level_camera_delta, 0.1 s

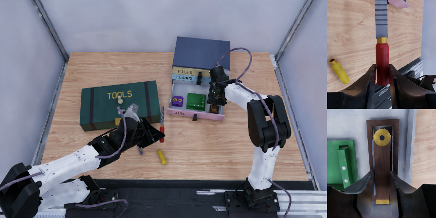R 225 936 606, 7 86 50, 98 2 -17, 23. L -27 829 388, 62 50 61, 63 -77 -1, 19. Camera 974, -1 85 52, 100 1 0

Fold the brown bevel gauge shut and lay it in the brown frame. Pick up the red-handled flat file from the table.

R501500497498499499477 L500500500500500500481
